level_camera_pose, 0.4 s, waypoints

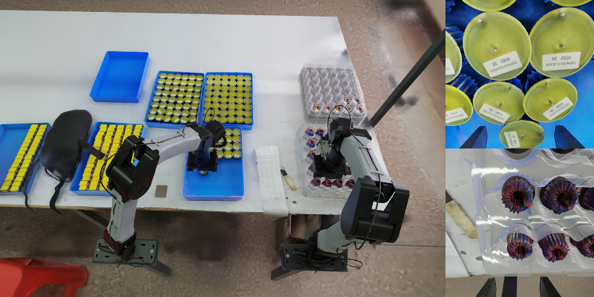R 347 839 380, -1 100 -2, 100 1 -7, 39. L -72 909 438, 1 100 0, 100 -1 -3, 61. Camera 913, 0 86 51, 100 0 0
R587710345499600498600501493039 L482727360501600500600499497061

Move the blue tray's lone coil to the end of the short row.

R587709345499600499600501493038 L482729360499600499600500496060
